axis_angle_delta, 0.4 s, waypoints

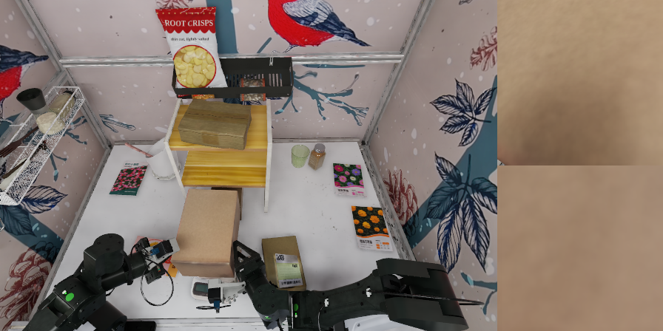R 163 -23 188, 87 48 -9, 9 3 100, 50. L 172 137 190, 55 -71 -43, -83 -43 -36, 0. Camera -128 -56 876, 65 0 -76, -1 -100 -1

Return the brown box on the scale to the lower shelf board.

right position: 4.9 1.2 5.5; rotation: -0.01 0.00 1.00 6.7; gripper: 5.1
left position: 5.8 -1.7 8.2; rotation: -0.96 -0.26 0.13 11.9
